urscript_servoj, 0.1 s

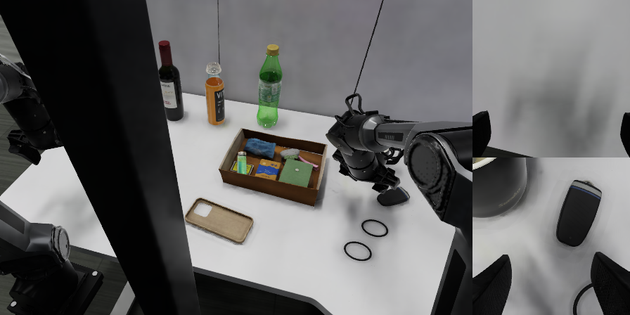R joints 27 113 -69 -41 51 83, 391 -233 75, 35 -38 -86, -54 -83 14, 59. L joints 28 74 -44 -2 53 17, 211 422 131, 15 8 -99, 23 -97 -4, 99. Camera -183 -91 653, 68 20 -70, 29 -96 0
servoj([0.4725, 1.9705, -1.2020, -0.7209, 0.8843, 1.4501]) # right
rq_move(103) # right
servoj([0.4933, 1.2991, -0.7678, -0.0287, 0.9282, 0.3019]) # left
rq_move(1) # left

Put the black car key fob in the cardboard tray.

servoj([0.4351, 1.9592, -1.1454, -0.8063, 0.8429, 1.5617]) # right
rq_move(0) # left
